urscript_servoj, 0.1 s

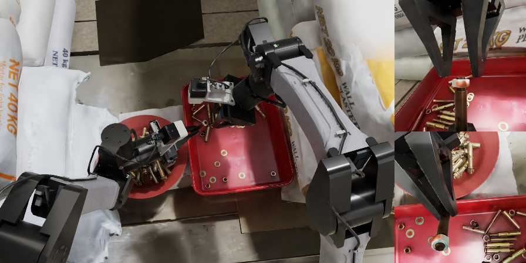R joints 11 121 111 -71 -31 -73, 417 -90 248, 3 54 -84, 100 -7 -1, 35. L joints -22 119 51 60 45 22, 404 -33 216, 37 -92 -12, -90 -33 -28, 9. Camera 52 -21 934, 44 -3 -90, -10 -99 -2
servoj([0.1875, 2.1033, 1.9291, -1.2401, -0.5404, -1.2774]) # right
rq_move(158) # right
servoj([-0.3876, 2.0814, 0.8914, 1.0404, 0.7814, 0.3896]) # left
rq_move(230) # left

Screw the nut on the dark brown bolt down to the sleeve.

servoj([0.2143, 2.1008, 1.9309, -1.2549, -0.6072, -1.9819]) # right
rq_move(157) # right
rq_move(255) # left
